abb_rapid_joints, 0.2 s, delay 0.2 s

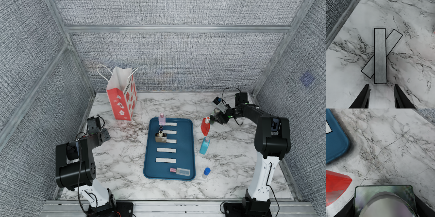R joints -5 124 88 -27 -37 -49, 501 -242 64, 41 57 -71, 81 -59 0, 63. L joints 16 96 45 -3 -7 -10, 368 430 38, 52 27 -81, 47 -88 1, 37. Camera -119 58 896, 63 1 -78, 1 -100 -1
T_ROB_R: MoveAbsJ [-4.6,123.8,87.6,-26.5,-37.2,-49.5], vmax, fine, tool0;
T_ROB_R: g_MoveTo 63.0;
T_ROB_L: MoveAbsJ [16.3,96.4,44.9,-3.3,-6.8,-10.1], vmax, fine, tool0;
T_ROB_L: g_MoveTo 37.1;

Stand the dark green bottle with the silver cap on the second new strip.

T_ROB_R: MoveAbsJ [-2.3,119.2,92.9,-31.4,-35.1,-42.8], vmax, fine, tool0;
T_ROB_R: g_MoveTo 22.2;
T_ROB_L: g_MoveTo 36.5;
